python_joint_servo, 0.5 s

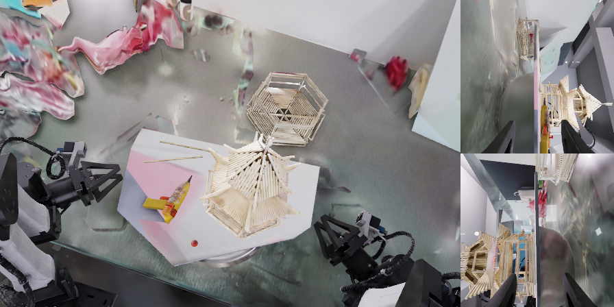R joints -23 108 16 81 -76 78, 306 -233 106, 59 80 -5, -2 -4 -100, 48. L joints 34 103 9 80 81 -75, 275 264 110, 67 -74 -3, 0 -4 100, 48. Camera -4 6 859, 49 2 -87, 26 -96 12
right.servo_j([-0.403, 1.888, 0.276, 1.414, -1.335, 1.368])
right.gripper.move(0.048)
left.servo_j([0.593, 1.795, 0.160, 1.393, 1.416, -1.305])
left.gripper.move(0.048)

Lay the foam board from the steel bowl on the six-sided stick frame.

right.servo_j([-0.254, 1.905, 0.275, 1.455, -1.338, 1.391])
right.gripper.move(0.017)
left.servo_j([0.428, 1.807, 0.163, 1.378, 1.413, -1.299])
left.gripper.move(0.017)
